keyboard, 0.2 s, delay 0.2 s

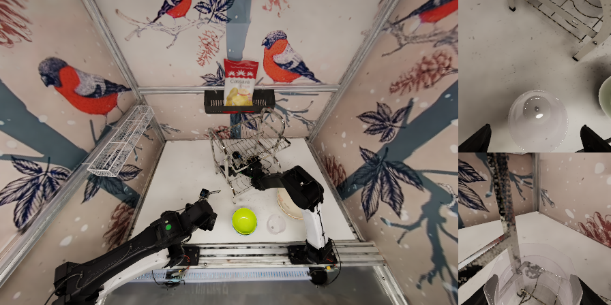R -25 672 485, -86 11 50, 51 3 86, 71. L -117 665 201, 18 83 53, 94 0 -33, 90. Camera 797, -1 77 64, 100 1 0

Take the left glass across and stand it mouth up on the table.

R> d16 r1 s10 i1 x41
